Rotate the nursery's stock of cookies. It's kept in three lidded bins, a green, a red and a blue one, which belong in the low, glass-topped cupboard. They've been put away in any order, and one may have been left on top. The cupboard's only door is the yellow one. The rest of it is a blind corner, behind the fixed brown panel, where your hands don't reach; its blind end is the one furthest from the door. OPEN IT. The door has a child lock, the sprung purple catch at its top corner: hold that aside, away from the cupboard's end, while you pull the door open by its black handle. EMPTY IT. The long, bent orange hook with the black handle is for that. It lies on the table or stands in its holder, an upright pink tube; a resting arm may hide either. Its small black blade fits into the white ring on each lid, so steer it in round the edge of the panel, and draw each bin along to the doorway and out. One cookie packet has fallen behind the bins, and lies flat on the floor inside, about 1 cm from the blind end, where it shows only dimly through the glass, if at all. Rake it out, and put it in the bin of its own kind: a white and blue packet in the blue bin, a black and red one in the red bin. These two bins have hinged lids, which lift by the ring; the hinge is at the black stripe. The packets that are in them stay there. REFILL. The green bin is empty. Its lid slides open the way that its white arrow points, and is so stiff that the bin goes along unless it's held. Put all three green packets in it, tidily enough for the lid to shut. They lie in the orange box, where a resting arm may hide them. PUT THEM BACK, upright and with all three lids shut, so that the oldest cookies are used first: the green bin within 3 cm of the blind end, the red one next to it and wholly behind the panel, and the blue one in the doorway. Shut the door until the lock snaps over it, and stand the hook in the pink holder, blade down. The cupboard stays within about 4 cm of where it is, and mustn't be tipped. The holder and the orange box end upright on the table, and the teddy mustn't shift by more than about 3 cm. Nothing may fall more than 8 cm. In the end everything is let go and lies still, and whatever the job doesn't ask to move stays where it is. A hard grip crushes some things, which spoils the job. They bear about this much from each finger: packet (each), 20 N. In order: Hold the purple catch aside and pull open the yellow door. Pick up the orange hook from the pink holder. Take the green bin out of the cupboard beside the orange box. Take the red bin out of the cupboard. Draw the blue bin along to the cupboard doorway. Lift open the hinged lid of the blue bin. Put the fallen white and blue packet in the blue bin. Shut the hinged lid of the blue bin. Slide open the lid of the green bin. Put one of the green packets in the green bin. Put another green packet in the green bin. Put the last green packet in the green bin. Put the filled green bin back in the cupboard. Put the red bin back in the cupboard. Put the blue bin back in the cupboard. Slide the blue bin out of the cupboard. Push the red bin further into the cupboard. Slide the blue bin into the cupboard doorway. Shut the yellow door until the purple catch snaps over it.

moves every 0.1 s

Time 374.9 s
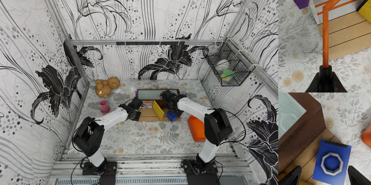C550 R565704378530587538568508427082 L490706366513590541594502466017

R519503496495514494500
R519503496495515493500
R519502501495516493500
R519503499495515493500
